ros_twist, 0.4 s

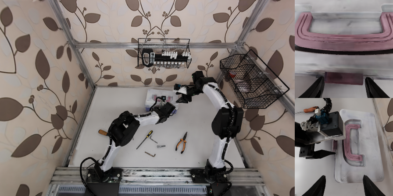R 441 -154 202, 20 64 -74, 98 -12 16, 61. L 424 -51 83, 76 -6 -65, -10 -100 -2, 65. Camera -127 45 885, 64 1 -77, 1 -100 -1

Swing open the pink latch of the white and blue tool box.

right_twist: {linear: {x: 0.000, y: 0.000, z: 0.000}, angular: {x: 0.00, y: 0.00, z: 0.00}}
right_gripper: {position: 0.059}
left_twist: {linear: {x: 0.000, y: -0.001, z: 0.001}, angular: {x: 0.00, y: 0.00, z: 0.00}}
left_gripper: {position: 0.044}
